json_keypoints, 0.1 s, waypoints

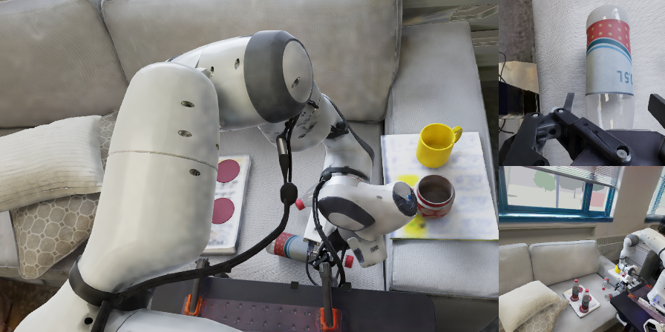R 344 -64 71, -3 59 -81, 97 -18 -16, 84. Camera 0 -212 1069, 48 30 -82, 15 -95 -26
{"arm": {"points": [348.0, -134.8, 168.3, 293.9, -54.9, 80.0, 394.9, -73.1, 62.9]}}

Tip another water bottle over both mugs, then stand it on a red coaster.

{"arm": {"points": [347.3, -124.1, 141.8, 294.1, -44.8, 52.4, 395.1, -64.1, 35.8]}}
